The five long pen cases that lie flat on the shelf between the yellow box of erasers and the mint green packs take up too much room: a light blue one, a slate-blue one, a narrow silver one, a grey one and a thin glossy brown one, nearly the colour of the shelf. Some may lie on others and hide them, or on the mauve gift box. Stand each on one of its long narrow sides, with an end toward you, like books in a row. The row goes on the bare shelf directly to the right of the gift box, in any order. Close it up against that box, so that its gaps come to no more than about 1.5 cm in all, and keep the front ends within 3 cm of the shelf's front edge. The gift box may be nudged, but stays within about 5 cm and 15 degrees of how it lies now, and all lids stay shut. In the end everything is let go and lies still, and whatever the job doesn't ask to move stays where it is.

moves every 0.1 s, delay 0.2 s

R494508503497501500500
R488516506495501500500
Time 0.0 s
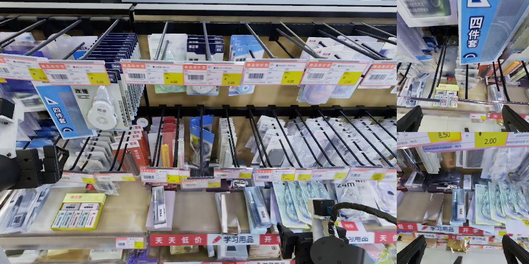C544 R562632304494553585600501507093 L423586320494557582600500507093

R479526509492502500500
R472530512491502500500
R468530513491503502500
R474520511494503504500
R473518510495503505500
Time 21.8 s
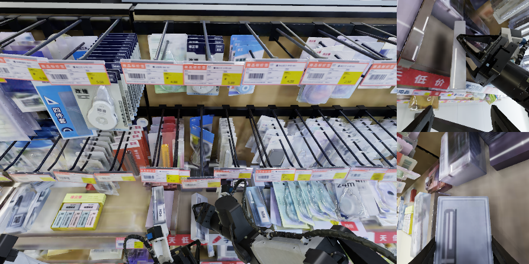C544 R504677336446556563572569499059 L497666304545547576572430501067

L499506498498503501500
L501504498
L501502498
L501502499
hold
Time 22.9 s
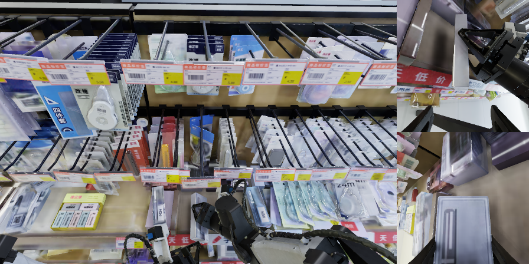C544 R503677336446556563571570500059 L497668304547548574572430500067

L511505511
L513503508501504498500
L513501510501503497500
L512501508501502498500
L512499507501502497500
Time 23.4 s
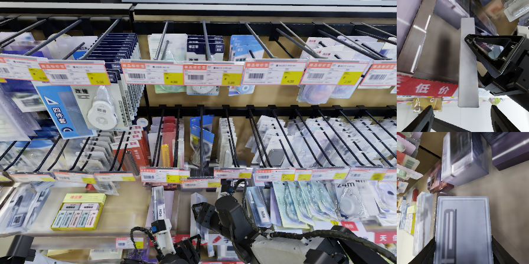C544 R503677336445556563571570500059 L497672311544550575574432501067

L511498505501502497500
L510498505500502497491
L510499505500502497491
L509500505500501498495
L508499504500501498489
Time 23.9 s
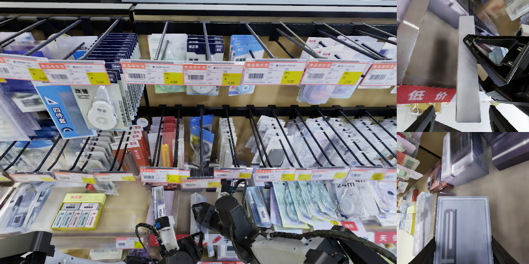C544 R503677336445556563571570500059 L500674313545549574573432500061

L507497502501501498489
L507495501501501497482
L506496501501501498487
L505497501500501498472
L504497500500501499478
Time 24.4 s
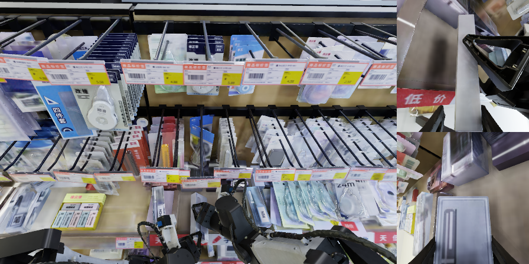C544 R503677336445556563571570500059 L501674314546549574573432500039

L501500500500500501488
L500501500500500501490
L500501501500500501490
L500501500500500501490
L501500500
L500501500
L500500500
L500500500
R500500500500500500524
R500500500500500500524
R500500500500500500516
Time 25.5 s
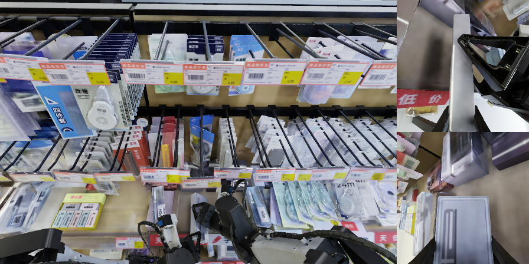C544 R503677336445556563571570500062 L502674314547548574572430499025

R501500500 L502496501
R505489503502500500500 L503495501501499497490
R509479506503500499500 L503495501501499497490
R521474505504499496500 L503488500500498497490
R530475502504499492500 L502482500499496498490
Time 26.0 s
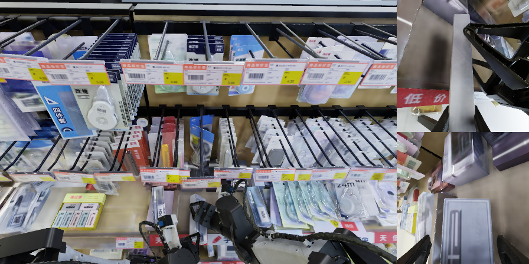C544 R504675336445554563571570501081 L501675314546550574574433499025

R528487497501498491500 L500482500499495499490
R530498490499497485500 L493487498497494505490
R534503487499496480500 L485495495495494512490
R533503488499496480500 L482499495495494514490
R535501488501497477500 L475501495496496519490
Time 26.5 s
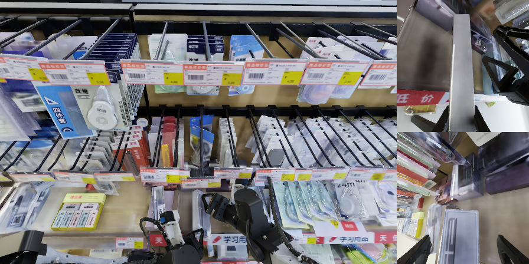C544 R515665338450552570575566505081 L503668314545550574573431502025

R536506487499497474500 L468506495497497525490
R541509485498498470500 L466512496499500530490
R544509483498498468500 L468516498501502532490
R546505481498498468500 L474517498503504533490
R547503480497498468500 L480515499503506533490
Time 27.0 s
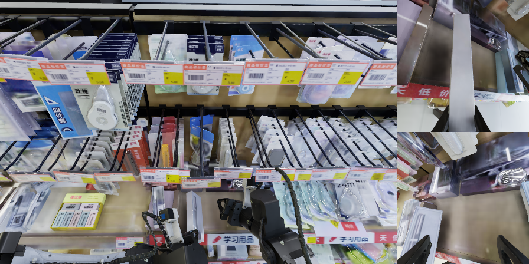C544 R529663334465560572590543508081 L498667313532562572585448506025

R535503484497498475500 L486507500504505525490
R532503483496498476500 L488503502504504523490
R531503484497498478500 L488503503504503522490
R533499485498499479500 L489504504504502522490
R528501488498499481500 L487504504504502519490
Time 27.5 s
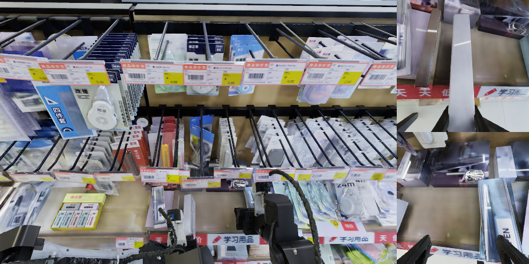C544 R543664329485568572599513508081 L495672312517569571597476500025

R521504491497497484500 L486504504504501516490
R517506493497497487500 L486503504504501514490
R515506494498498489500 L488502504504500512490
R512506495498498491500 L489501504504500511490
R508508495498498493500 L490500503504500509490
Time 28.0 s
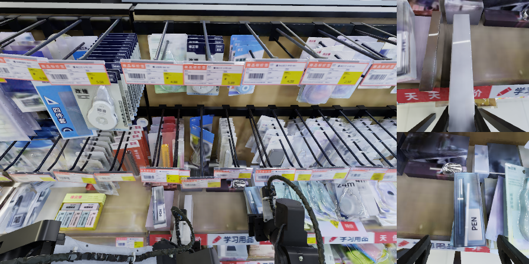C544 R553665326499570572600494507081 L494674313508570571600493496025

R506510498497499495500 L490499503504499507490
R503510501497499497500 L491498503504499506490
R502508505 L491498503504499506490
R502507506 L491498502503499505490
R502505505 L492498502503499505490
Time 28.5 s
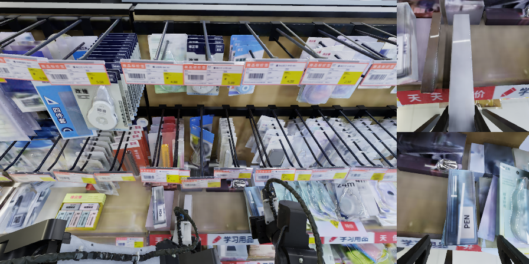C544 R555666325502570572599487509081 L493675313506570571600497496025

R502503503 L493499502503499504490
R502502502 L495499501502499503490
R501503501 L497499501
R501503501
R501503500
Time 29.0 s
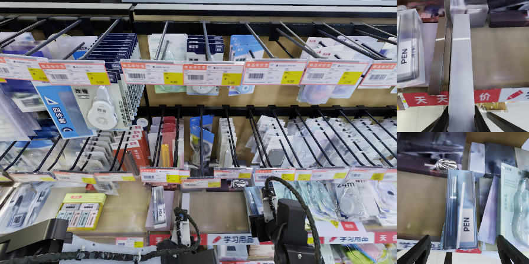C544 R555667327502570571599487510081 L491674314502568573600501497025

R501502500
hold
hold
hold
hold
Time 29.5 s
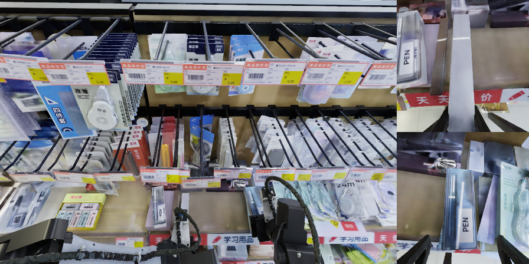C544 R556668327503571571599486509081 L491674314501568574600502497025

L497504500499500497490
L494508501498500495490
L489513501497500496490
L487516501496500497490
L491518500496501499490
L495519499496502500490
R498506514 L496515498496502500490
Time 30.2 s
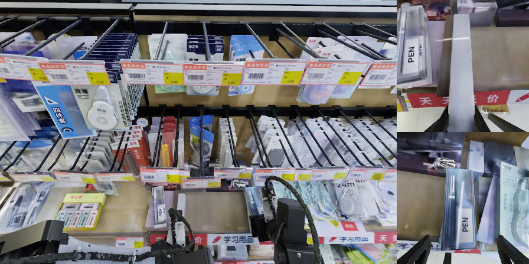C544 R556668327503571571599486509081 L488676315501568574600500498025

R495511528500501502500 L497513498496501501490
R495510526 L497510497496501501490
R497498535506502502500 L498507498497501501524
R498486544511502501500 L499503499499501501524
R497483551512502501500 L500500499499501502516
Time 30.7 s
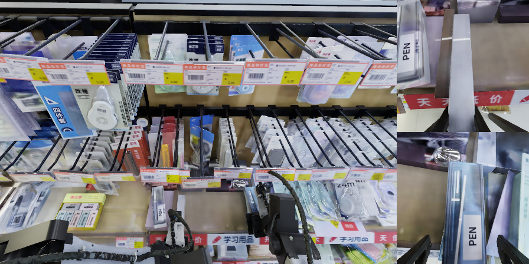C544 R554674331502576565599488512081 L488679315502568573600500497028

R496489550510501501500
R497485552512502501500
R498490539511502501500 L498502490499500501500
R499496527509501500500 L497503480499499500500
R500497517507501508482 L498502473
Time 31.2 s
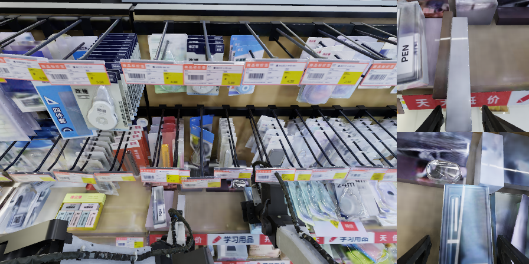C544 R553679343502576564599488511081 L488678315502568573600500497047

R500500510505500515482 L496501473499497499500
R499500506503500515490 L493501482499496499463
R496498504503499511500 L490501491500495500463
R494498502502499507500 L491502500500496500481
R495498501501499505500 L494502505500497499500
